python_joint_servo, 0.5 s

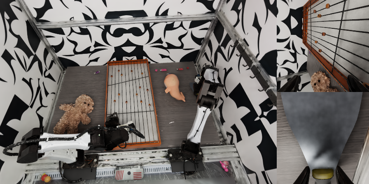R joints -24 138 115 -68 0 -21, 419 -495 19, -2 0 -100, -6 -100 0, 39. L joints -80 67 40 -29 -58 26, 179 81 169, 87 -14 -48, -49 -13 -86, 75. Camera -187 -31 980, 56 -2 -83, -6 -100 -1
right.servo_j([-0.426, 2.410, 2.006, -1.181, 0.001, -0.369])
right.gripper.move(0.039)
left.servo_j([-1.403, 1.169, 0.697, -0.504, -1.008, 0.446])
left.gripper.move(0.075)

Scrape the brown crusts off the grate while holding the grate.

right.gripper.move(0.032)
left.servo_j([-1.480, 1.221, 0.595, 0.150, -0.938, 1.512])
left.gripper.move(0.076)
